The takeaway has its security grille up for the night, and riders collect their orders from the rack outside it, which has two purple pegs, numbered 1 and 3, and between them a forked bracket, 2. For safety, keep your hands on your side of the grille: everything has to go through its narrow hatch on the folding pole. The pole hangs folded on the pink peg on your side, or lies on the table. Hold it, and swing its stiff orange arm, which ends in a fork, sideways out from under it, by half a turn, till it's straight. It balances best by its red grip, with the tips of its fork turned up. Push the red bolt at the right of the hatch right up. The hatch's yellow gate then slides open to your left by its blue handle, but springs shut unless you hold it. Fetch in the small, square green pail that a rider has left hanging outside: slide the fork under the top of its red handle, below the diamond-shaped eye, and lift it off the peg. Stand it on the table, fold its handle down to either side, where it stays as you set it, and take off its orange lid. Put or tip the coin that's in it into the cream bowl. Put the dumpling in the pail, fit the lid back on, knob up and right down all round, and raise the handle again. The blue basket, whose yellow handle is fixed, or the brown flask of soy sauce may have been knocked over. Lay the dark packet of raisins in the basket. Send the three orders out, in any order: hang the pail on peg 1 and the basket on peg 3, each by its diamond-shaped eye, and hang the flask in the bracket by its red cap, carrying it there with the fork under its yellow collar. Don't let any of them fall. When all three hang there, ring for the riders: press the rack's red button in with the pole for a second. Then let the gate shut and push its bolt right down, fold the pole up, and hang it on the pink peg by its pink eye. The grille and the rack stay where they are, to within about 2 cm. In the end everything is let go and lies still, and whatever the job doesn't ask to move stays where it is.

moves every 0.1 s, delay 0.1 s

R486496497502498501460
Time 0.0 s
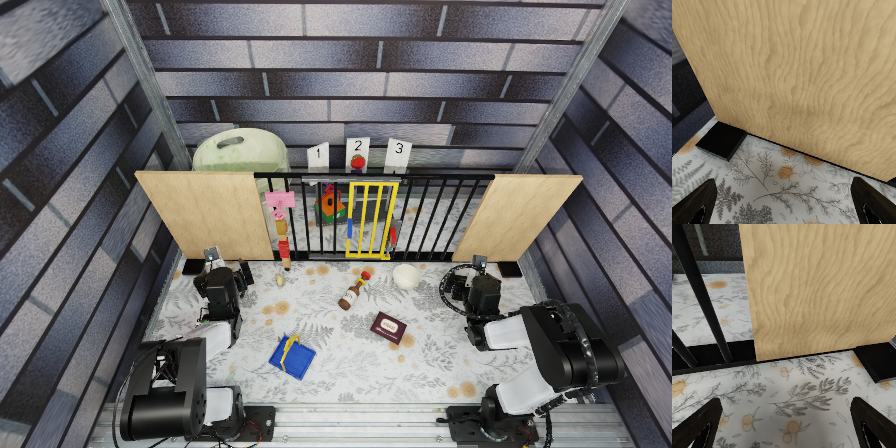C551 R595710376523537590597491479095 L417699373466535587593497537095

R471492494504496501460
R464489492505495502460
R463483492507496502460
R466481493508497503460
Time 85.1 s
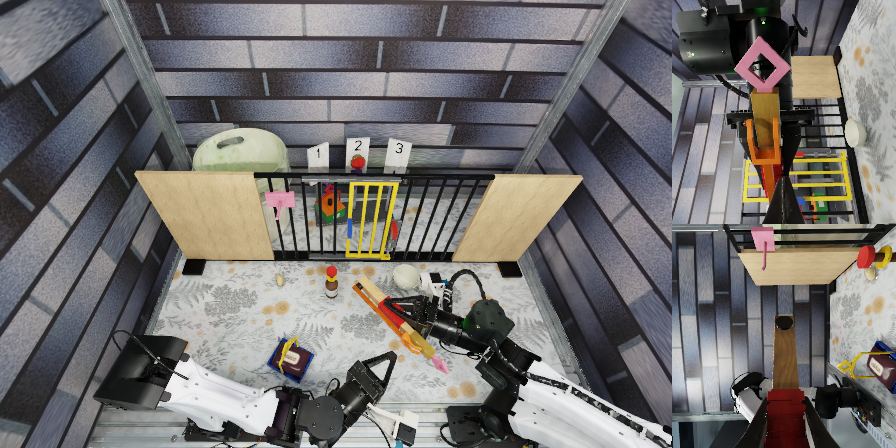C551 R522662326408503538503600498023 L527666302573501568499600499000

L495512504500504502500
L494511503500504502500
L494511503500504502500
L495514503500503503500
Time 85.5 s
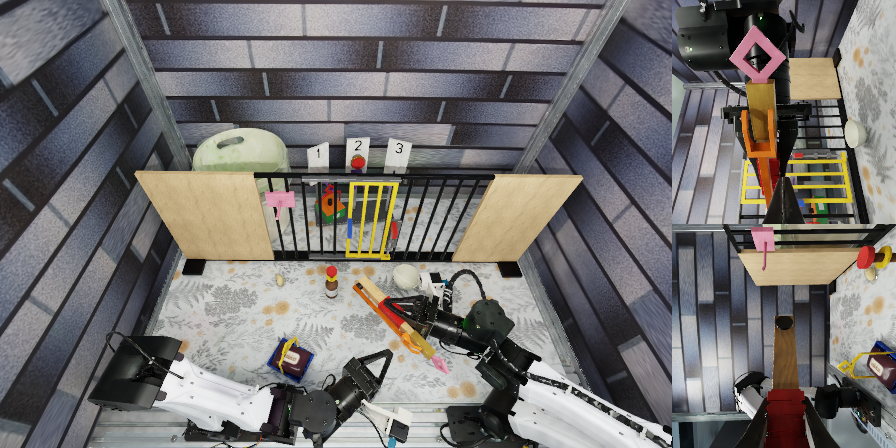C551 R522662326408503538503600498023 L525666303575500566500600500000

L496514503501503503500
L498513501501502503500
L499510500500502502500
L500506500
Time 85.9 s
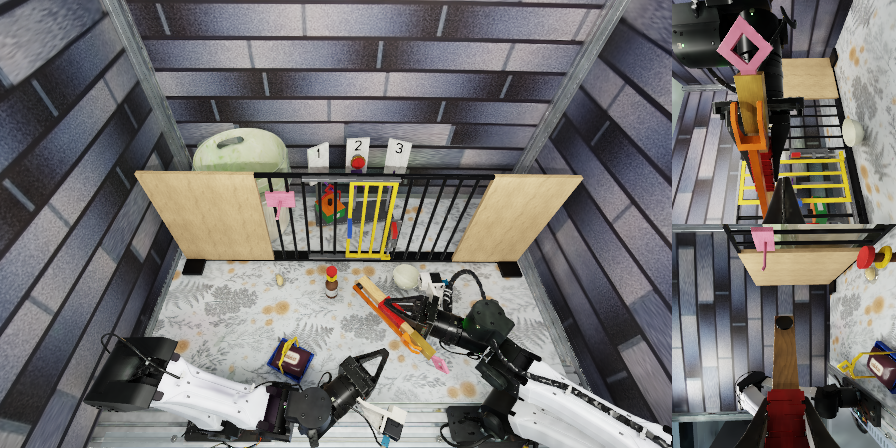C551 R522662326408503538503600498023 L523669304576501565498600500000

L500506500
L500506500
L500507500
L499506501
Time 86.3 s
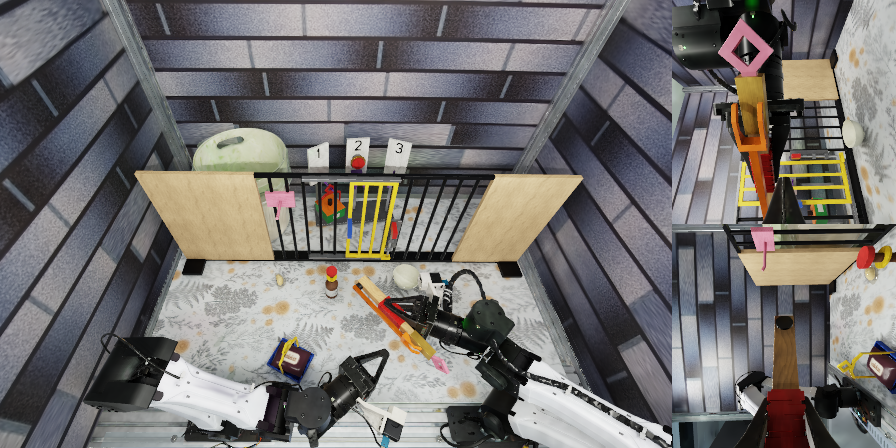C551 R522662326408503538503600498023 L524669303576501565498600500000

L499505501
L500503500
hold
hold
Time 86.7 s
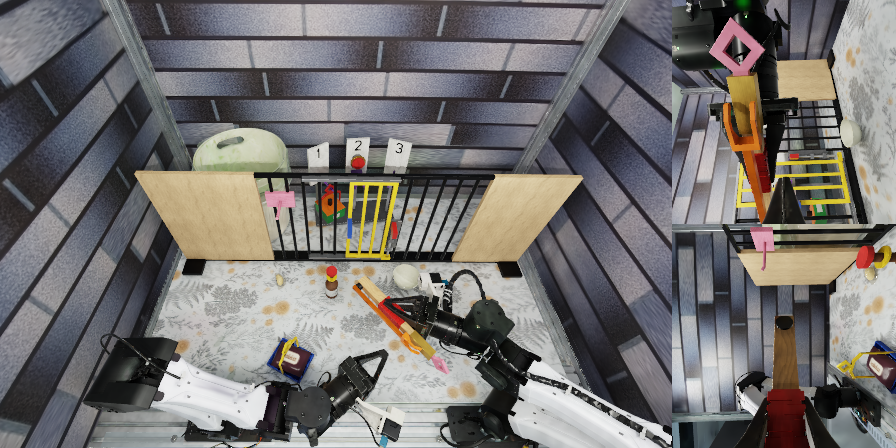C551 R522662326408504538503600498023 L523670304577502564497600500000

hold
L507500505
L513499508499501499500
L517498510
L516493506499502498500
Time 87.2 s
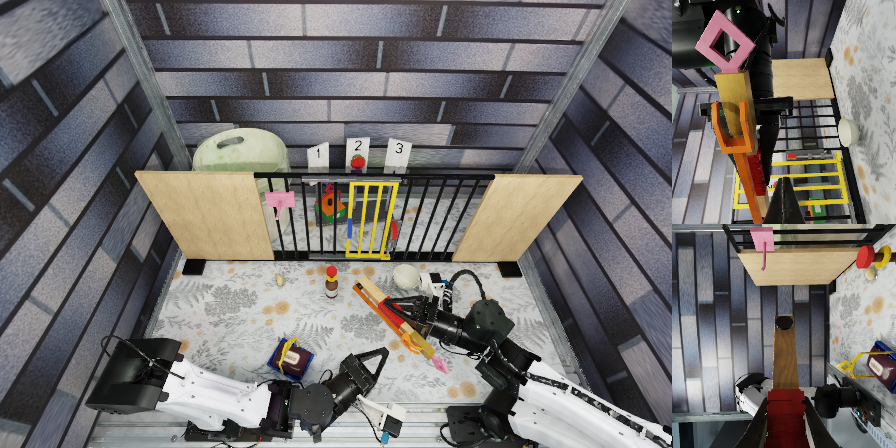C551 R522662326408504538503600498023 L524672306576504565496600500000

L515487504499502496500
L514486504499502495500
L514489505499501496500
L513490505499501497500
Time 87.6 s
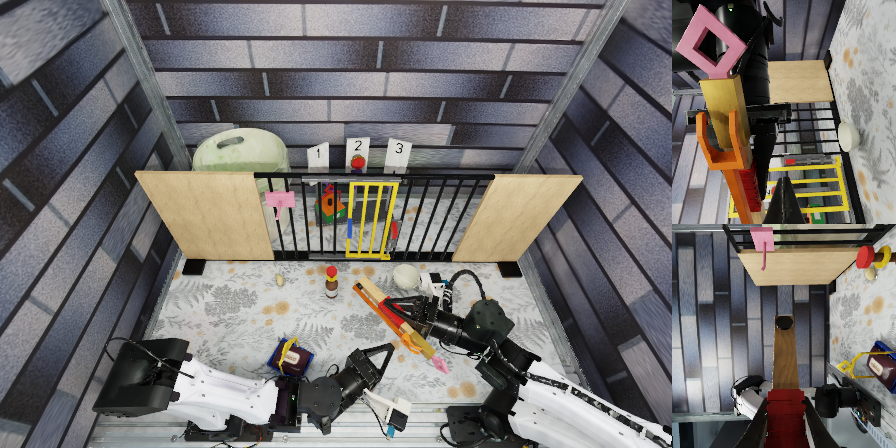C551 R522662326408504538503600498023 L528672308577504564496600499000

L513489505500501497500
L512489506500500497500
L512490505
L509491503
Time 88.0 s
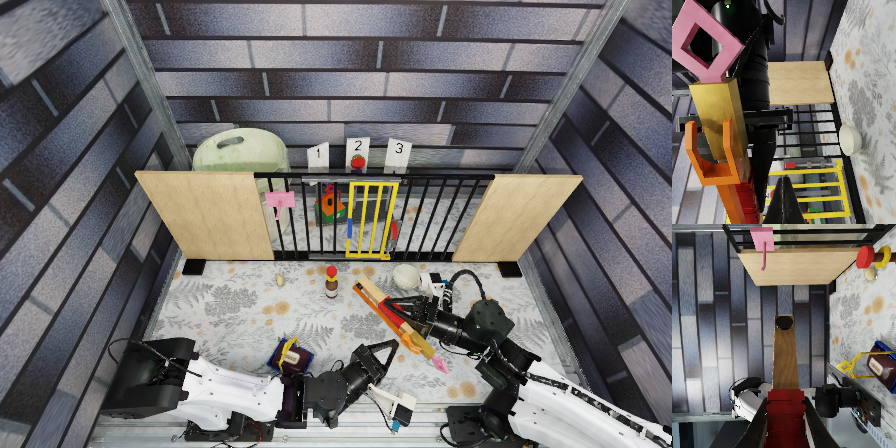C551 R522662326408504538503600498023 L530672310577504564496600498000

L507490501
L506490501500500497500
L506490501
L505490501
L505490501
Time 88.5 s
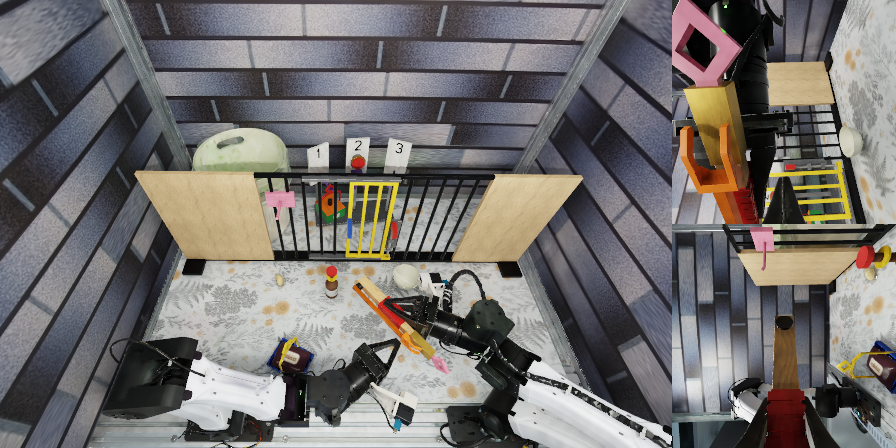C551 R522662326408504538503600498023 L531672310577504564496600498000

L504492501
L503496500
hold
hold
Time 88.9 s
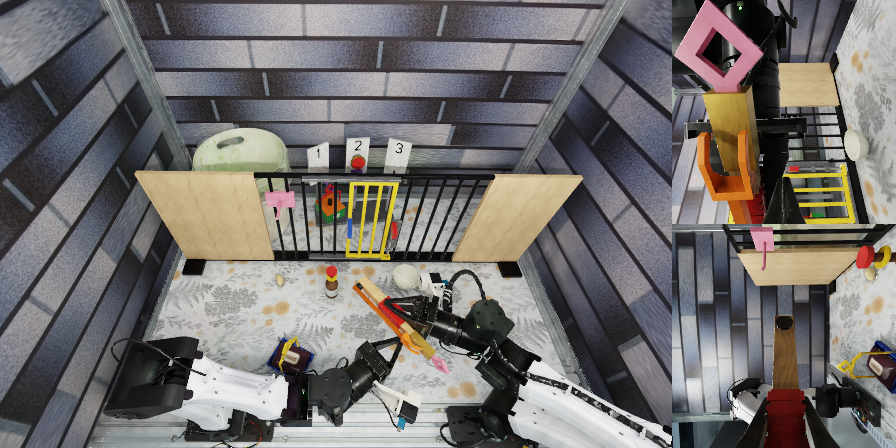C551 R522662326408504538503600498023 L532670310577503564498600498000

hold
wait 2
L500496500500500501500
L499493500500500503500
L499488500500500503500
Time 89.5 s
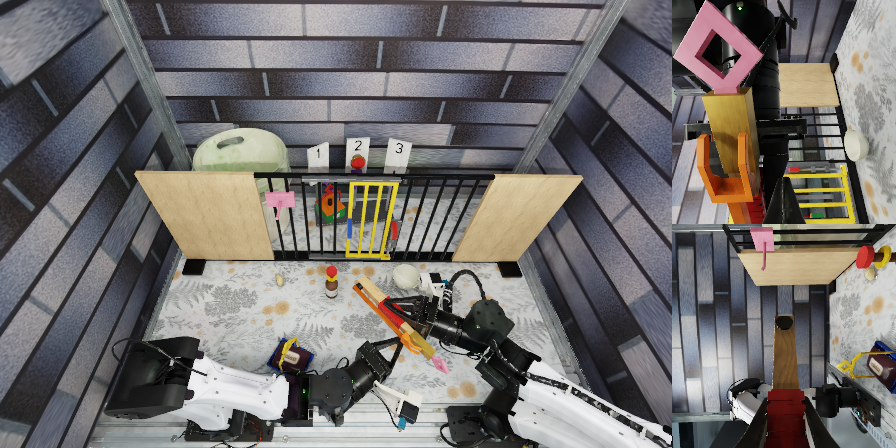C551 R522662326408504538503600498023 L532669310577503564498600498000

L498485500
L497484500499500501500
L498483499497500500500
L497478500495500496500
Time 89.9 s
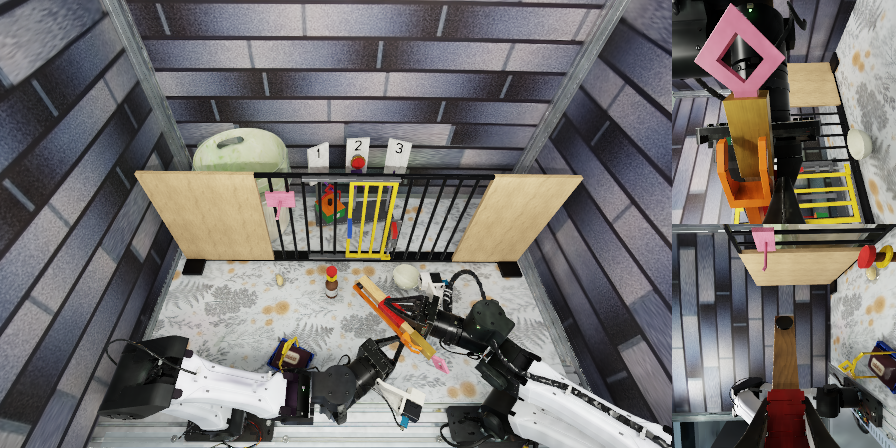C551 R522661326408503538502600498023 L533666310577506564495600497000

L497473501492500492500
R500503499 L497470501489500489500
R500504499 L497468501487500487500
R500504499 L497459504484500483500
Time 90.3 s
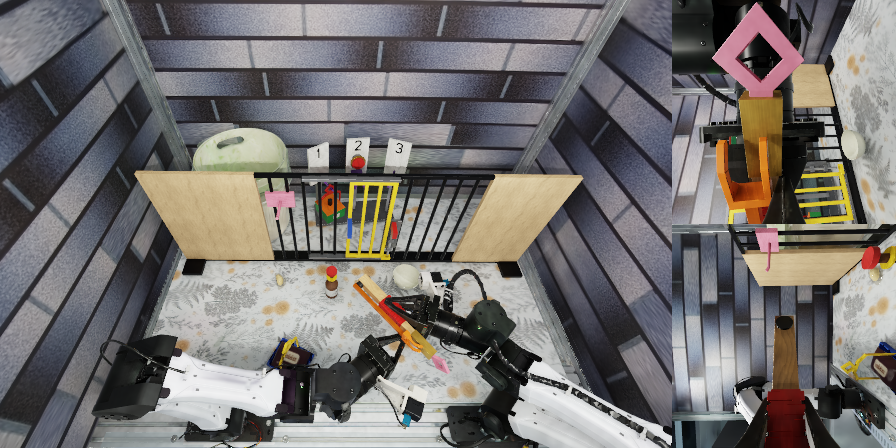C551 R523661326408501538501600499023 L533664310577510563495599490000

R499505500 L496448507481500478500
R499505500 L495437510478500474500
R498506498 L493427514477499470500
R498509497498498497490 L491418519477497466500
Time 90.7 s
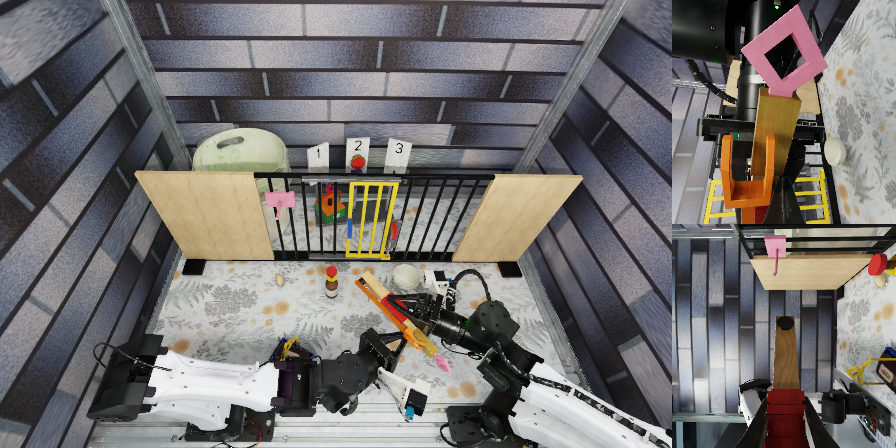C551 R524658327409499541499600501023 L533662311578519560498596472000

R497513495497497496490 L489410524477496462500
R495516493496495495490 L487406531477494459500
R494515490497493496490 L500500500500500500500
R495509491499494497490 L500500500500500500500
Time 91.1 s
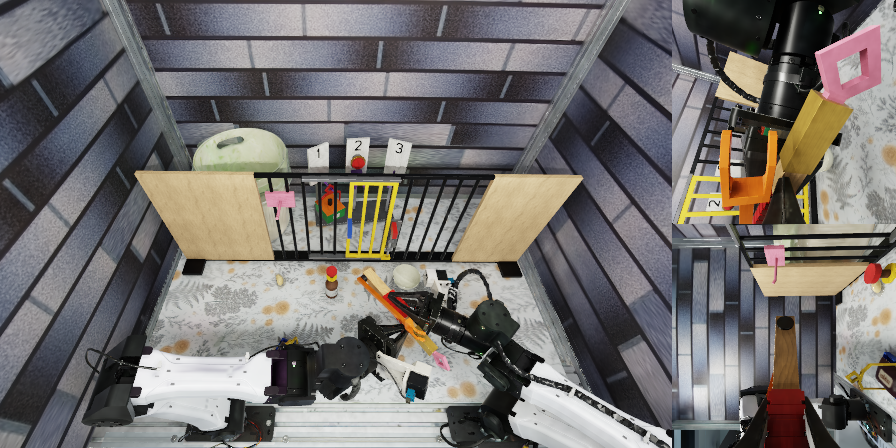C551 R524659329411500545500600499023 L533654315579521557511588453000

R493508488500492498490 L499513494506501505500
R498502495501496499490 L497513500503499505500
R501496500 L497508502503498503500
R501494501 L497506502502498502500
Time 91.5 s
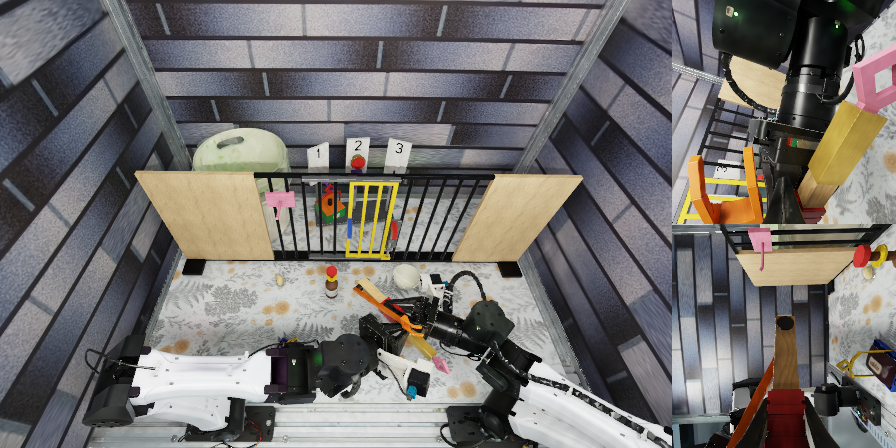C551 R522662325408504538503600497023 L534656312580521556507589455000

R501495502 L496506502502498502500
R501495502 L496505503502498502500
R501495502 L496505502502498502500
R501495501 L497504502
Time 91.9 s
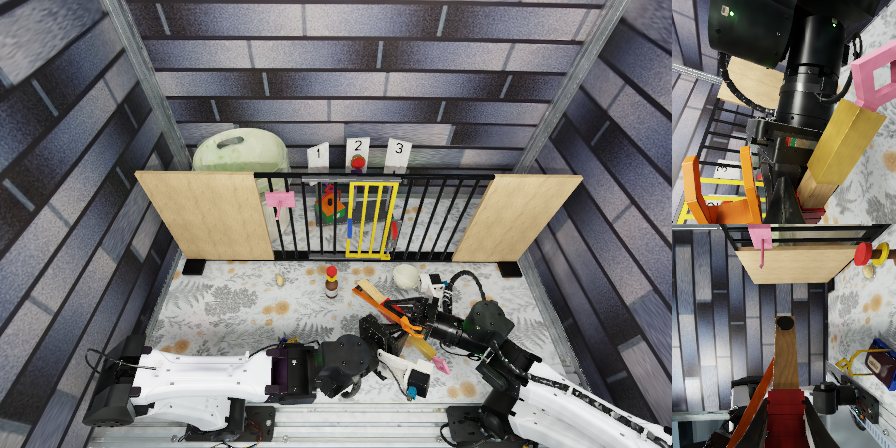C551 R522663325407504537504600498023 L534656313580521556507589456000

R501495502 L497503501
R501495501 L498501501
R501495501
R501495501
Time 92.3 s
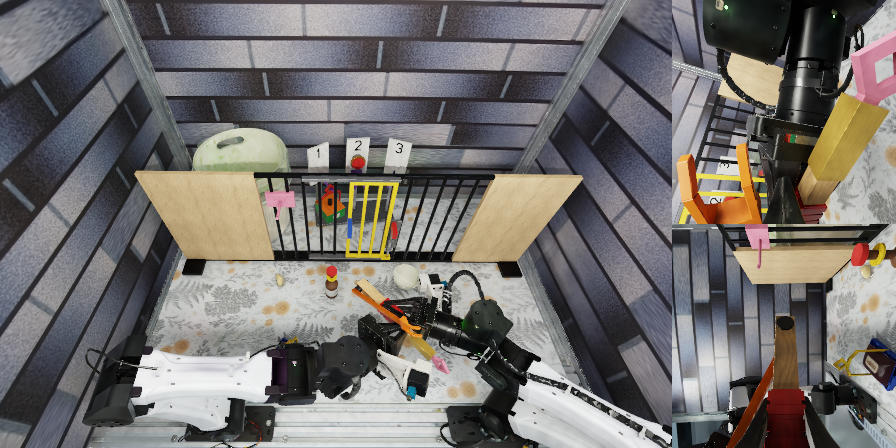C551 R522663325407505537505600498023 L533657313579522558507590457000

R501495501
R501495501 L496501495
R501496501 L492501492
R501497501 L493501492
R501498501 L496500494
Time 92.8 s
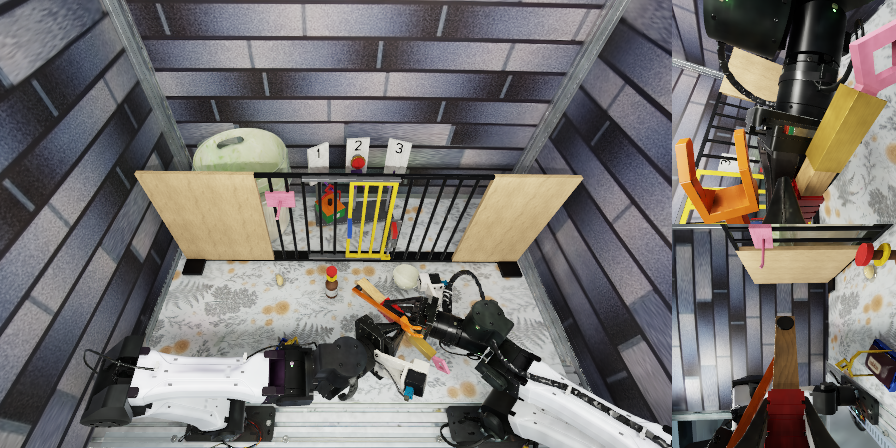C551 R522662325407504537503600499023 L531656313578520559508590458000

L498490499508497498500
L497479503517493495500
L498483501517493495500
L500488500514494495500
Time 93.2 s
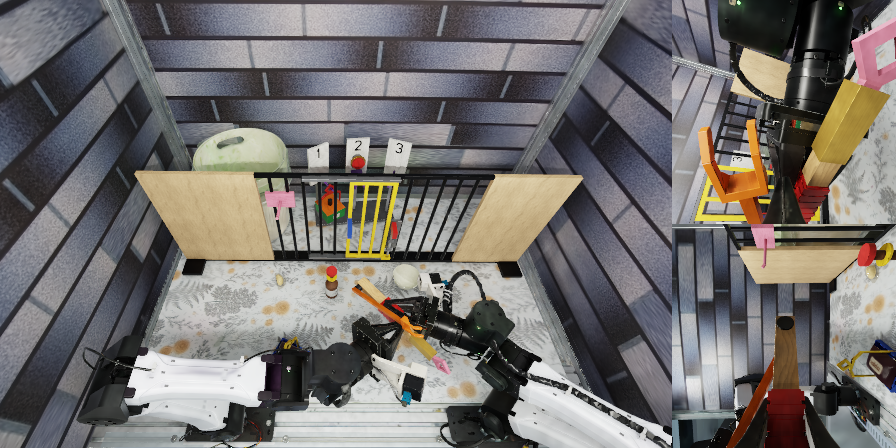C551 R522662325407503537503600499023 L530655313577514563510593466000

L500486501507495494500
L500484503501497493500
L500479504496499491500
L498474505493500489500
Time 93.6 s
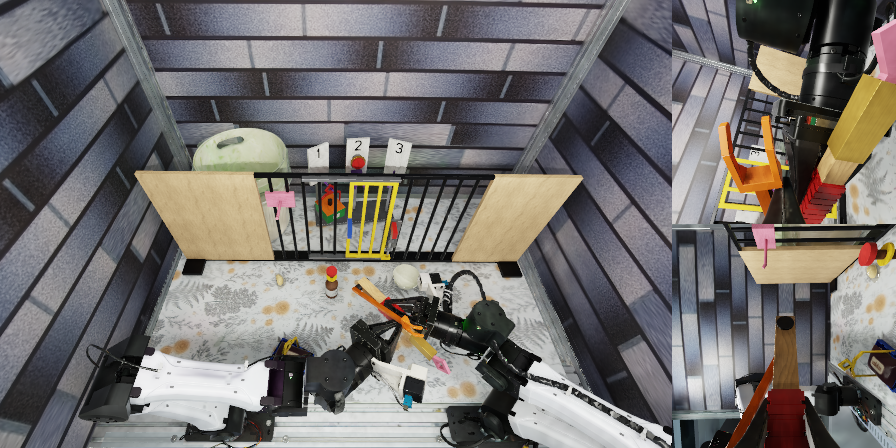C551 R522662325407503537503600499023 L529652313574507567515595474000

L497468505491500487500
L495462508489500485500
R499502501 L493457510489499483500
R499503500 L491454512489499482500
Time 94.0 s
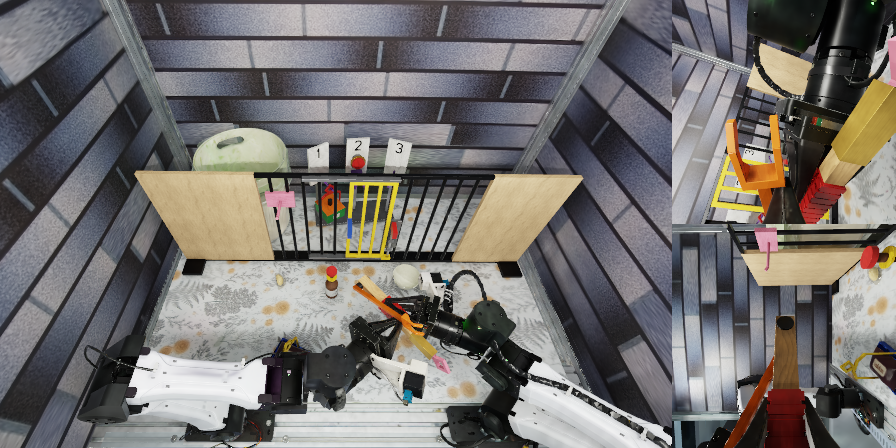C551 R523661326408502538502600499023 L529651314574509566518593467000

R498504499 L492460509492499484500
R499504499 L494467507494499487500
R499504499 L496473504497500490500
R499503499 L498475503498500491500
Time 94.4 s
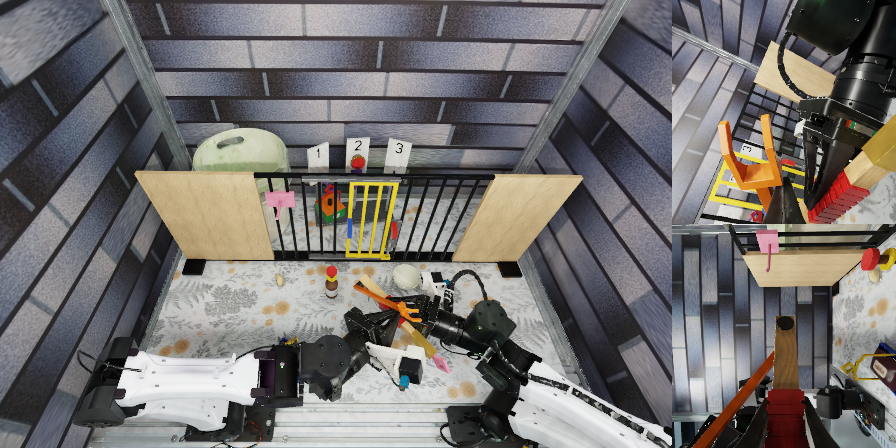C551 R523661326408502539502600499023 L527646316574508567526589461000

R499503498 L498475503498500492500
R499502498 L498475503499500491500
R499502498 L498476503499500492500
R499504499 L498480501500500493500
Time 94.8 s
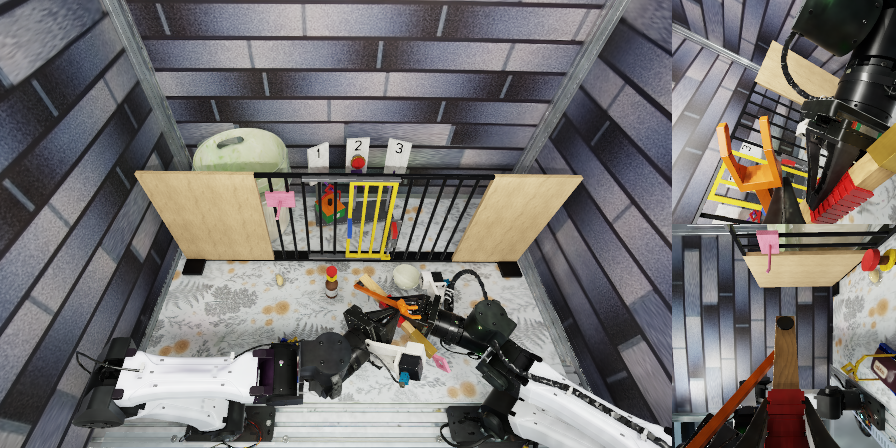C551 R523660326408502539501600499023 L527644316574507567527588460000

R499504499 L499485499500500494500
R500505499 L501491498500501496500
R500505500 L501494498
R500505500 L501494498
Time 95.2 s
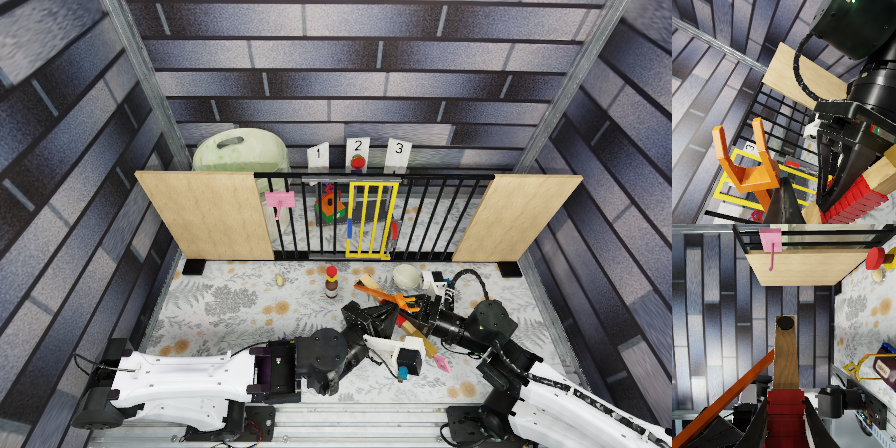C551 R523660326408501538501600500023 L527641317574505567531586460000

R500505500 L501494499
R500505500 L501494499
R500505500 L501495499
R500505500 L501495499
R500505500 L501496499
R500506500 L501497499
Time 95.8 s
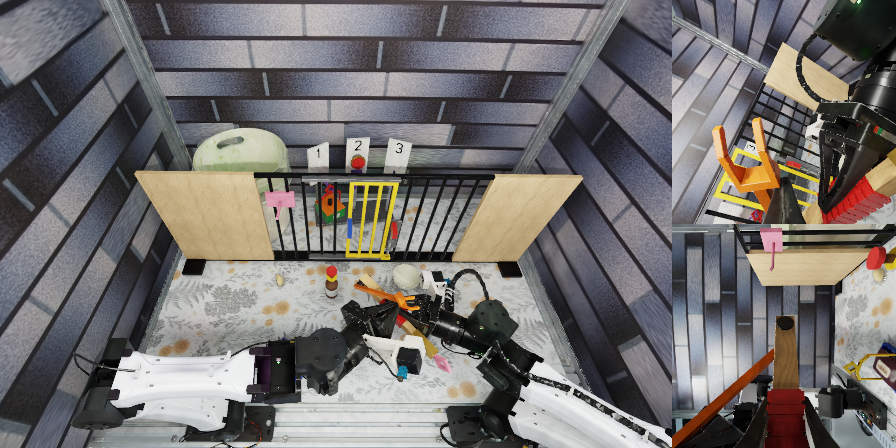C551 R523659326408500538501600500023 L526641317573504568532586460000

R500506500 L501497499
R500506500 L501498499
R500506500 L501498499
R500506500 L501501498
R500506500 L502504497501500498500
R500506500 L502508497502499499500
R499506500 L502514497503499501500
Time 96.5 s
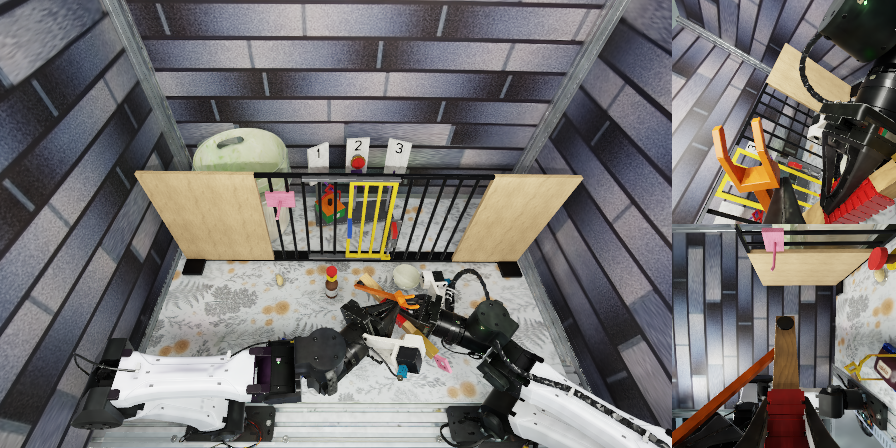C551 R523659326408500538500600501023 L526639318573502568534585461000

R499508501497501498490 L508520493504500506500
R499508501497501498490 L513524490506501510500
R500507501497501499490 L518527487505504512500
R500507501497501499490 L523530484504507513500
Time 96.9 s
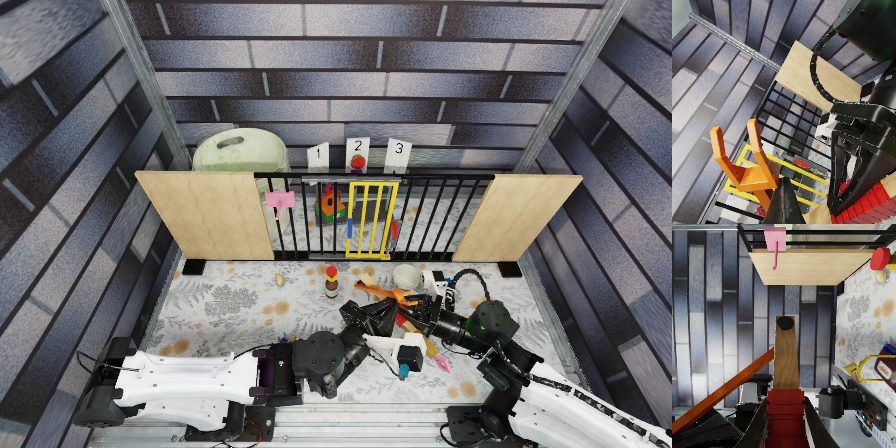C551 R523659325408500538500600502023 L526638318569499572538585465000

R499507500497500499490 L521524487500509510500
R499507500497500498490 L518518491496510507500
R499506500 L516511494492512503500
R499506500 L514504498488513499500
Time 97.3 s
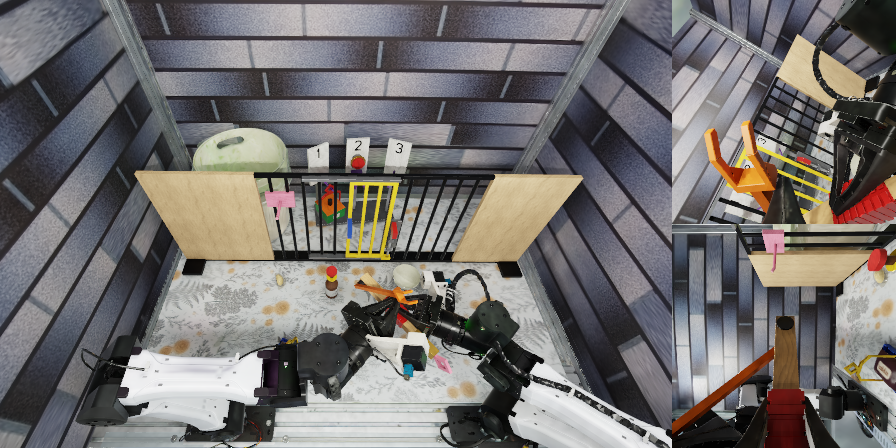C551 R523659326408500539500600501023 L526639319568500574538586466000

R498506499 L511498504485514494500
R497506497 L507491509482513490500
R496506495500497498490 L503487513479512486500
R495506492500495497490 L500484516478511484500
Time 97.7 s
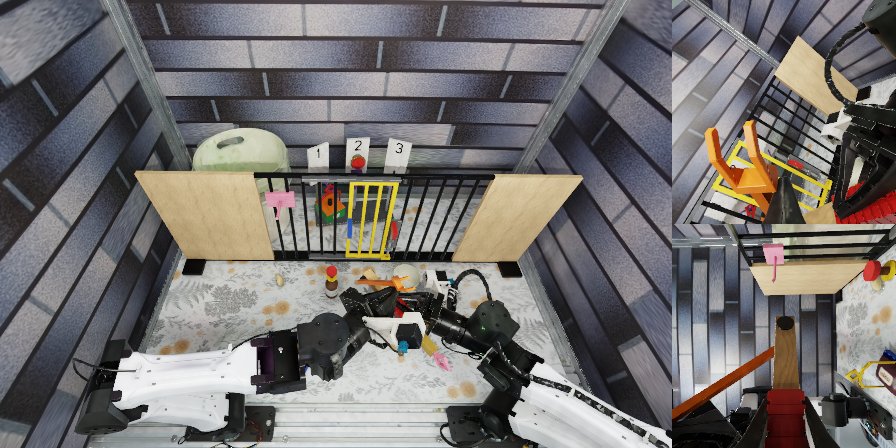C551 R524659328410499544499600499023 L526636324571503571543577453000

R494507490500493497490 L494486518477510483500
R493508488500492496490 L489489519477509483500
R492509487500491496490 L485491520477508482500
R492509487500491496490 L481492522477507482500
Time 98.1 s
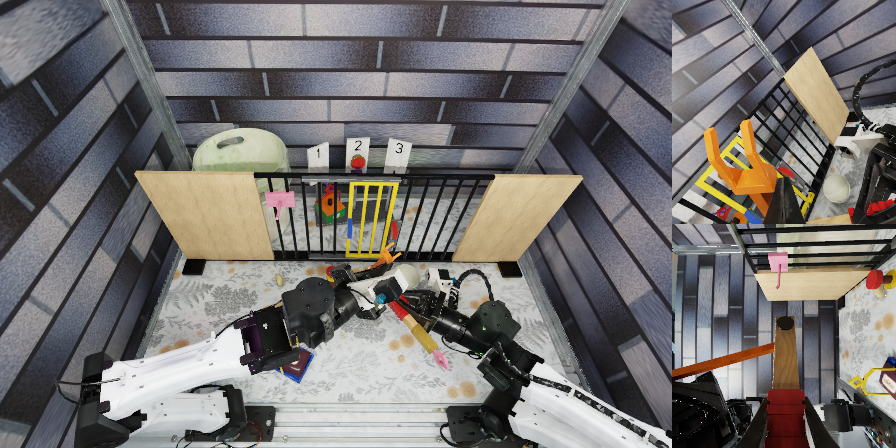C551 R525658329411498546498600500023 L522629332574503567554556437000

R492508487500491496490 L477494525477505481500
R492508487499491497490 L474495526478503480500
R492506487499491497490 L472497527479502480500
R496487492503495504490 L472511529477502483500
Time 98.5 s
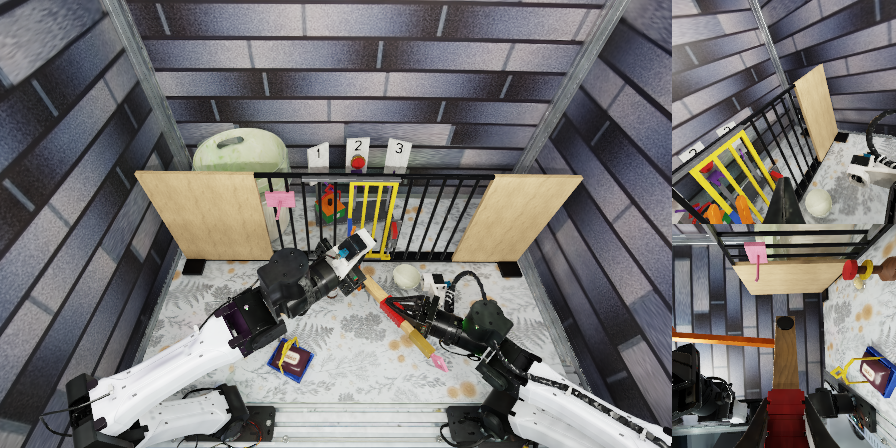C551 R523668326409511540509599493023 L513622342576496565562530428000

R502464502508502511490 L480537529475505491500
R504455508511505514490 L487556530474507497500
R503457509510506513490 L488569531477507502500
R502463510508505511490 L498573524479506506500
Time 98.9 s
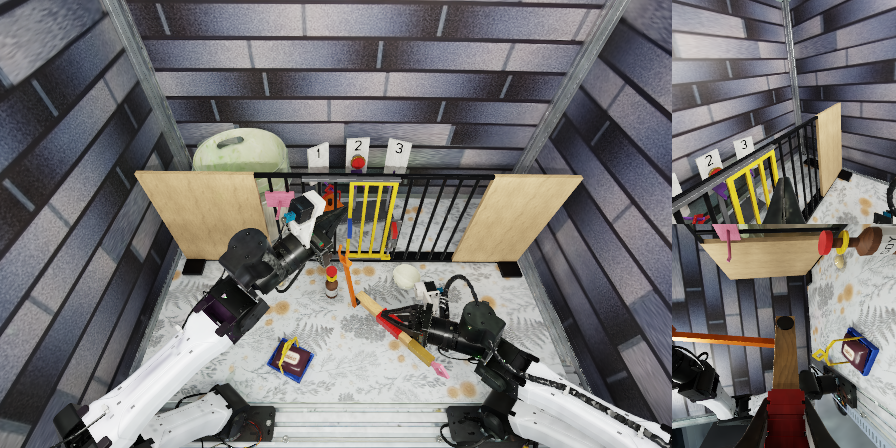C551 R522671323407514534512599492023 L500612350574482565567510427000

R501469509506505509490 L506571516480505509500
R501474507506504508490 L502570519482504509500
R501482505504502506490 L497568521483502509500
R501490503503501504490 L498569521482501510500
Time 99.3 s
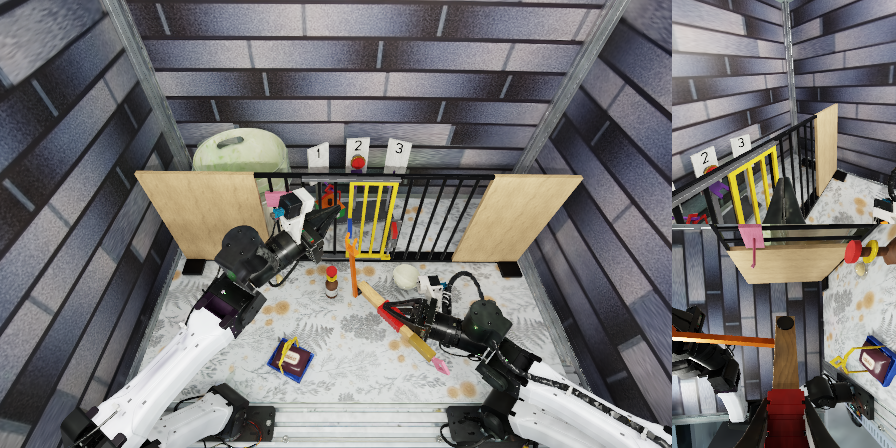C551 R522664325407506537505600496023 L497615353576481563565508424000

R500496501 L496576524482500510500
L499573520482500510500
R500502500 L500572520481499510500
R500504500 L497575522481499509500
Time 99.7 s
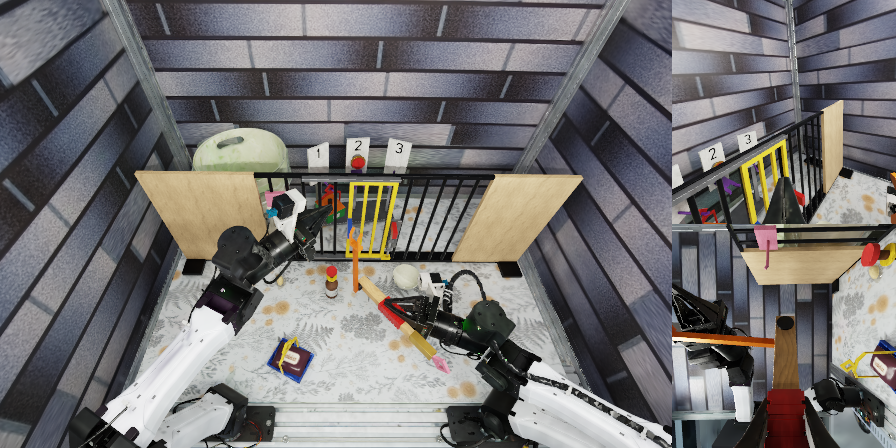C551 R522661325407502538502600499023 L495619356576481563565509424000

R500504500 L497572520482499509500
R500504500 L498571520481499509500
R500504499 L497572521481499509500
R500503499 L493582523480499509500
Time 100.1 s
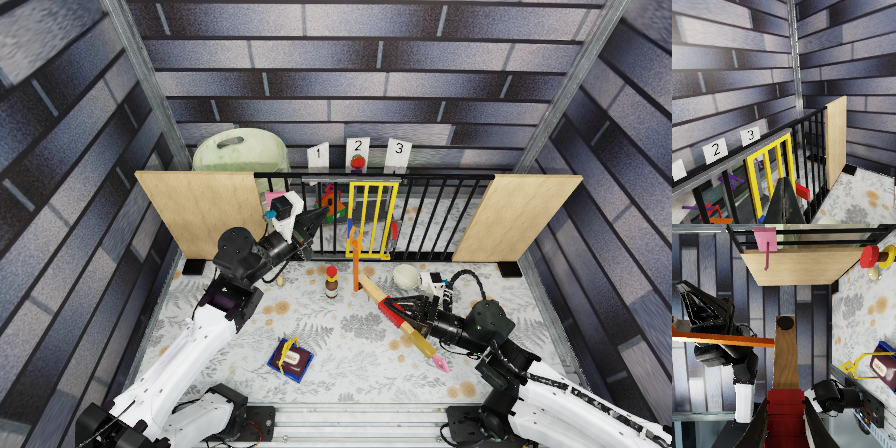C551 R522661326408502538502600499023 L493622359575481563565510425000

R500503499 L493582522479498509500
R500503499 L499577518478499508500
R500503499 L497578516479499507500
R500503499 L497572514480499507500
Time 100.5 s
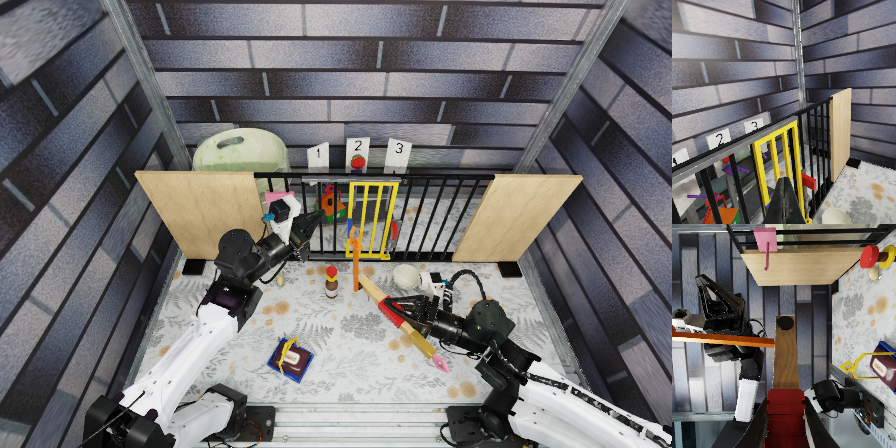C551 R522661326408502538502600499023 L491628362575482564566510425000

R500503499 L497572515479498508500
R500503499 L495579517478498508500
R500503499 L496574515479498507500
R500503499 L496574515479498507500
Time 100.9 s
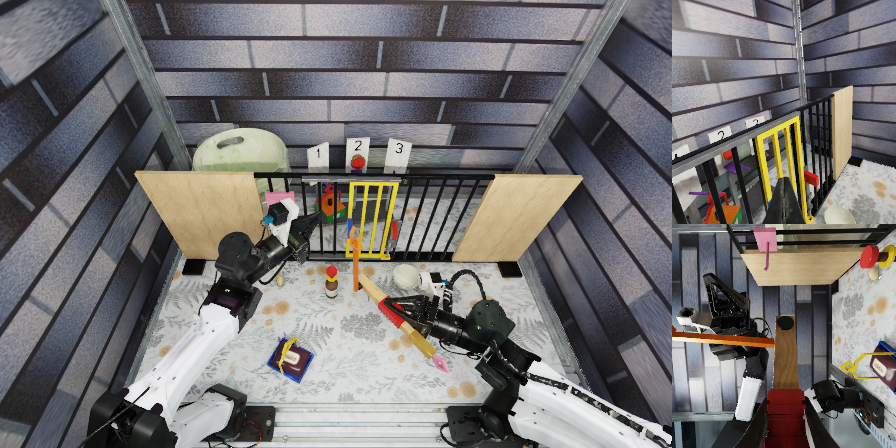C551 R522661326408502538502600499023 L489632363575483564566510426000

R500503499 L498576513479499507500
R500503500 L496581512480498507500
R500502500 L496580512479498507500
R500502500 L498573510479498507500
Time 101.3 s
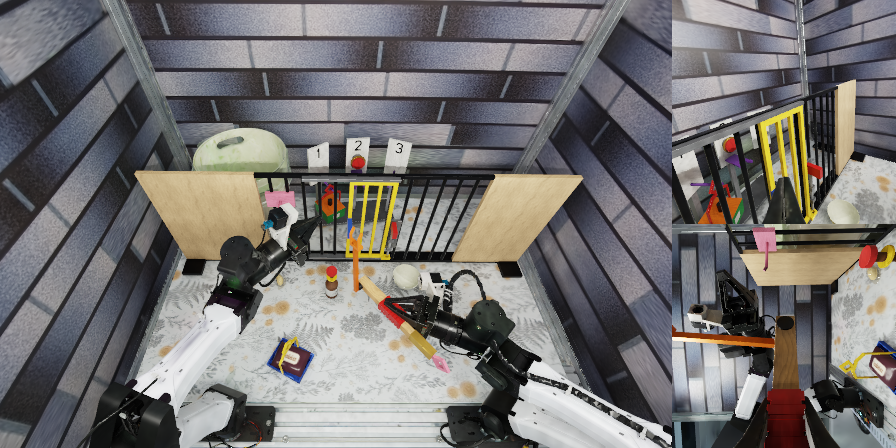C551 R522661326408503538502600498023 L488638365575484565566509426000

R500502500 L498569508481499506500
L497573507481499506500
L497575508480499506500
L496582509477498507500
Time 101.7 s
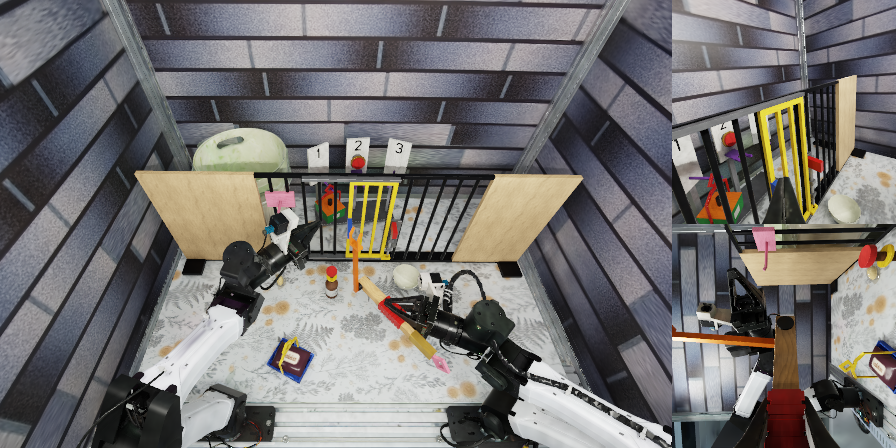C551 R522661326408503538502600498023 L488642365575484564566510426000

L497574508478498507500
L496581507477498507500
L496576506477498507500
L496572506478498507500
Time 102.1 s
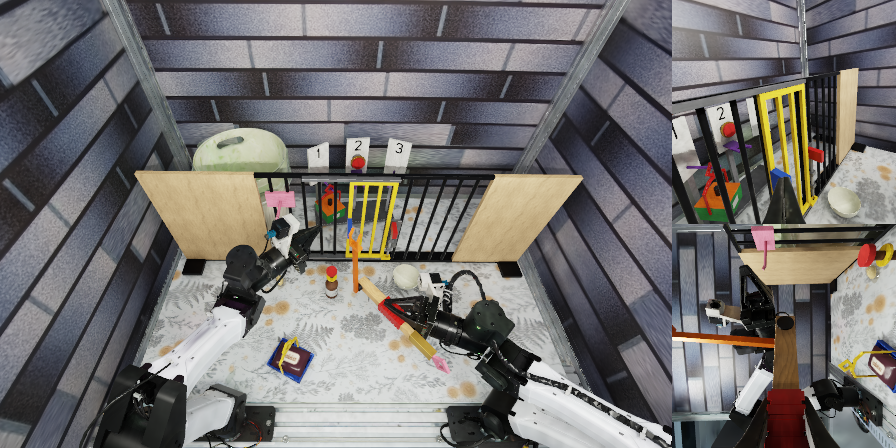C551 R522662326407503538502600498023 L488647366575486565566509426000

L497564505479498506500
L497560504480498506500
L497562504479498506500
L497563504478498506500
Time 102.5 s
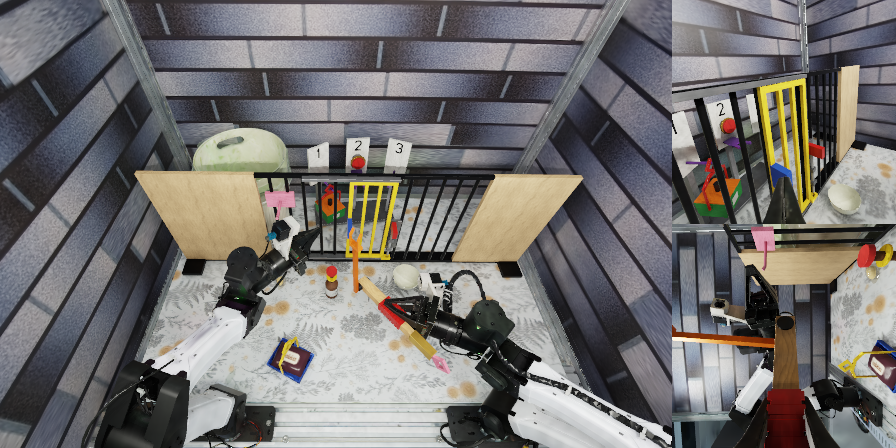C551 R522662326407503538502600498023 L488650366575487565566508426000

L497558504479498506500
L498544503483499505500
L498518498486501504500
L499497494488503504500
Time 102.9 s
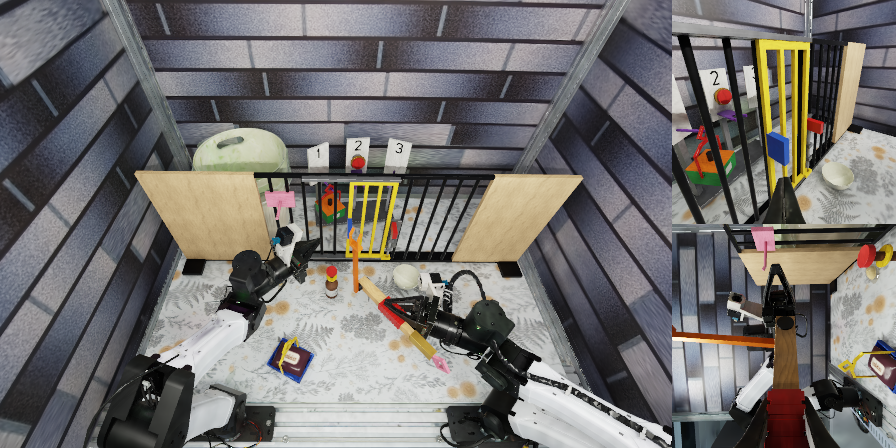C551 R522662326407503538502600498023 L487661367574498567567501426000

L491484487492502502500
L486473482498502501500
L484480481
L487489483498502501500
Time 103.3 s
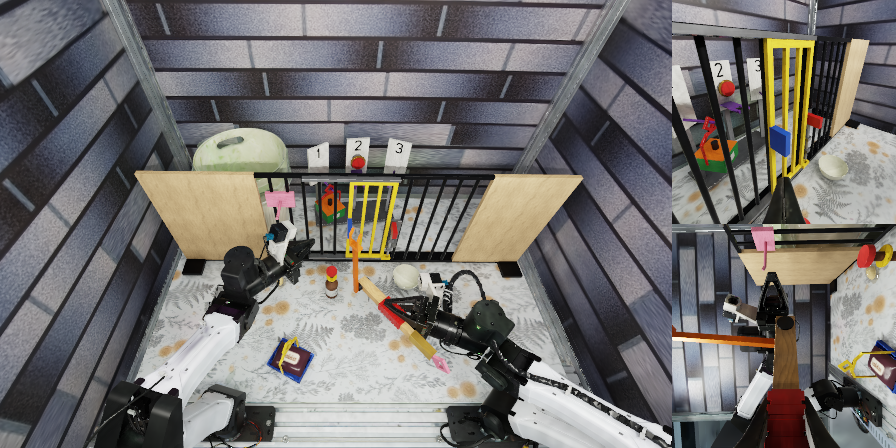C551 R522662326407503538502600498023 L483657364574502568568498426000

L491495486498502501500
L492495487
L494496488
L495498489
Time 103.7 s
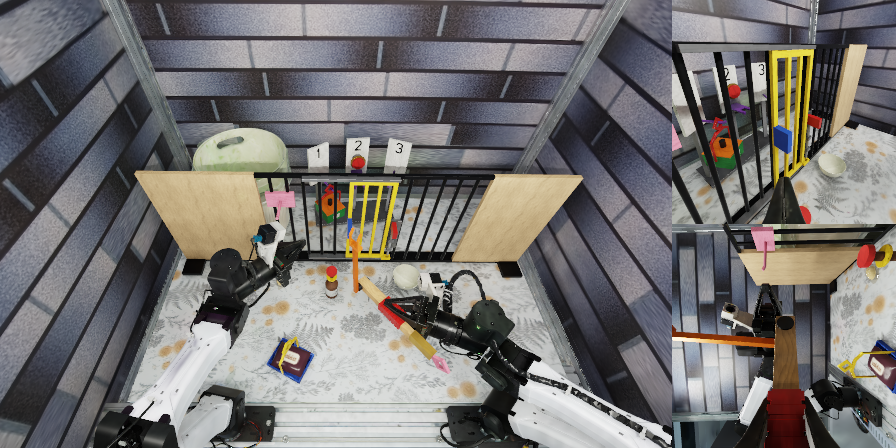C551 R522662326407503538502600498023 L479654361573502568568498427000

L496499489498502500500
L495500489
L495500489
L497502491498502500500
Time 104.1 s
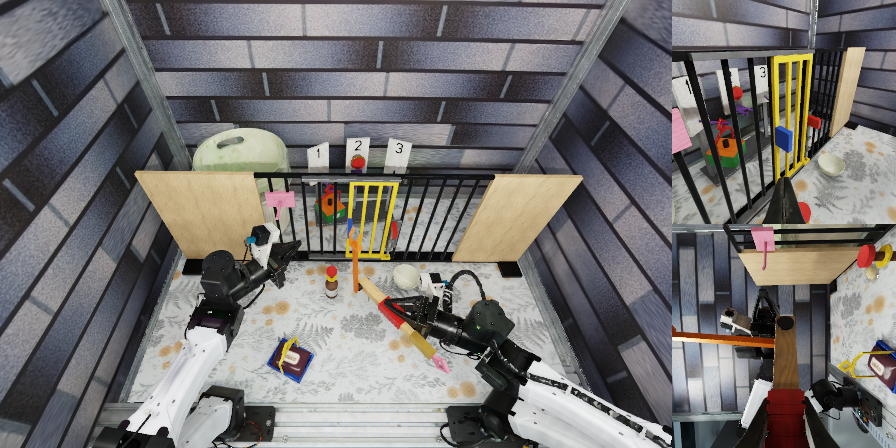C551 R522662326407503538502600498023 L476652359573501568568499427000

L500503493
L501505494498502500500
L501504495
L501504495
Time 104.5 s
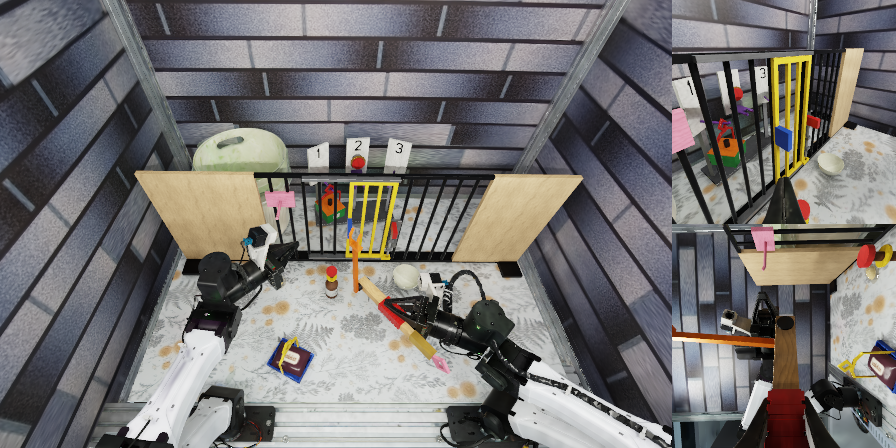C551 R522662326407503538502600498023 L476652358573501568568499427000

L501501496
L501501496
L501502498
L501503499
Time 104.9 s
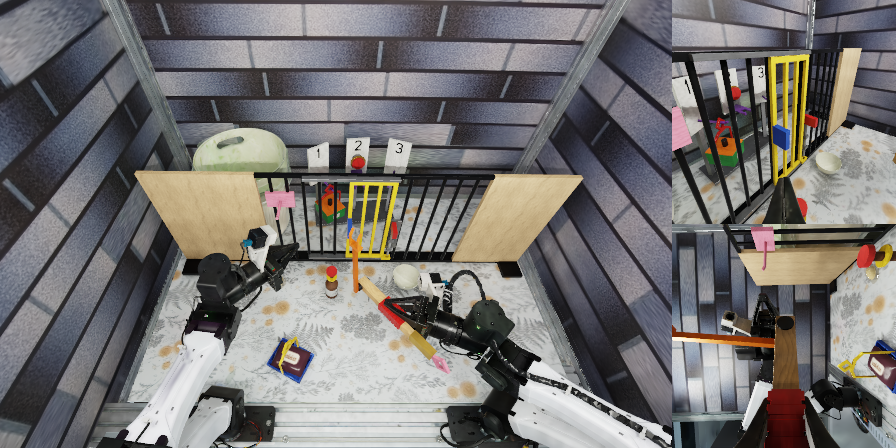C551 R522662326407503538502600498023 L476652357574501567567499426000

L500502500
hold
hold
hold
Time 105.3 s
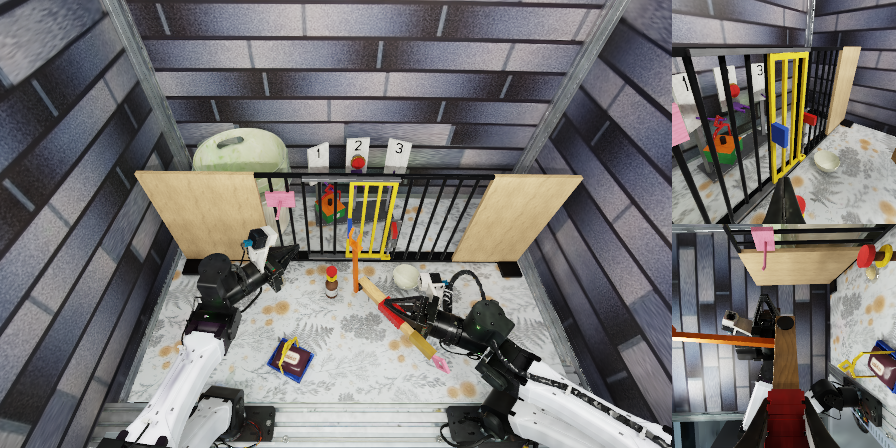C551 R522662326407503538502600498023 L476653357574502567567498426000

hold
L507492494501496506500
L513484488502492511500
L521467481508491514500
L522452479513491515500
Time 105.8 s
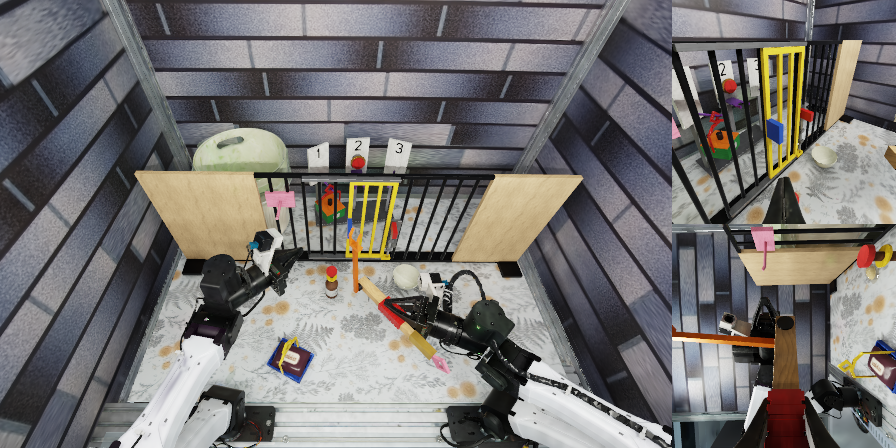C551 R522662326407503538502600498023 L480651354574505567567500426000

L521453480515489516500
L522459480514488516500
L527464475515490516500
L530465472516491516500
